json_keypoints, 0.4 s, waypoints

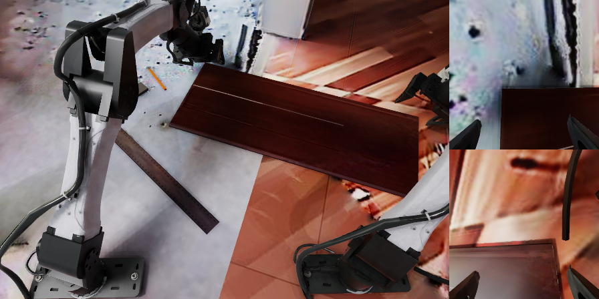R 372 -489 45, 28 16 -94, -52 -80 -29, 92. L 554 36 46, 33 -39 -86, -31 -90 30, 92. Camera -106 2 617, 54 -2 -84, -2 -100 1
{"right": {"points": [338.0, -508.4, 157.9, 401.0, -443.8, 61.0, 343.1, -533.6, 28.1]}, "left": {"points": [514.4, 83.1, 149.3, 536.5, -14.8, 63.0, 570.7, 86.3, 29.5]}}

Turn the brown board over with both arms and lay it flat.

{"right": {"points": [338.1, -508.9, 140.0, 401.1, -441.7, 45.0, 342.3, -529.9, 9.4]}, "left": {"points": [512.4, 76.9, 128.8, 531.8, -22.5, 43.5, 567.2, 77.5, 8.3]}}
